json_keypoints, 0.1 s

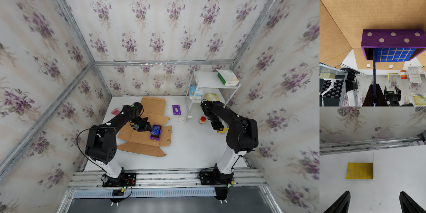R 315 -406 119, -12 -69 -71, -99 13 4, 75. L 284 115 114, -15 -61 -78, 98 -21 -2, 3. Camera -56 59 788, 64 -1 -77, -2 -100 1
{"right": {"points": [328.9, -322.9, 204.6, 362.3, -412.3, 117.5, 267.7, -400.0, 121.1]}, "left": {"points": [301.6, 188.1, 207.3, 295.3, 112.6, 113.6, 272.7, 117.5, 114.0]}}

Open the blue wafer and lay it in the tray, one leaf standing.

{"right": {"points": [328.9, -322.8, 204.6, 362.7, -412.0, 117.4, 267.4, -399.7, 121.0]}, "left": {"points": [299.7, 176.9, 207.5, 298.4, 108.2, 108.6, 278.8, 112.1, 108.2]}}
